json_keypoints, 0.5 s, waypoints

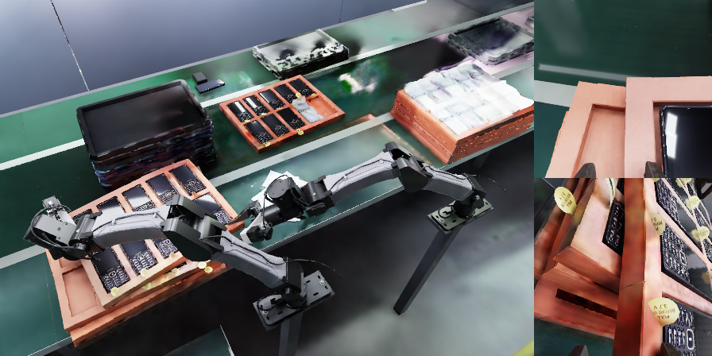R 213 378 113, 29 86 -42, 67 13 73, 47. L 400 791 140, 79 20 -59, 19 -98 -8, 31. Camera -359 584 1004, 59 -31 -75, -47 -88 0
{"right": {"points": [178.5, 274.9, 163.3, 191.1, 373.9, 88.7, 235.7, 382.6, 137.8]}, "left": {"points": [305.8, 767.7, 210.6, 404.8, 766.1, 138.2, 395.3, 816.1, 142.1]}}

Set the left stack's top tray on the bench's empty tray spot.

{"right": {"points": [179.4, 276.5, 157.1, 199.0, 374.4, 82.3, 243.3, 380.9, 133.2]}, "left": {"points": [303.4, 772.8, 198.6, 400.3, 757.0, 125.0, 392.5, 807.4, 121.7]}}
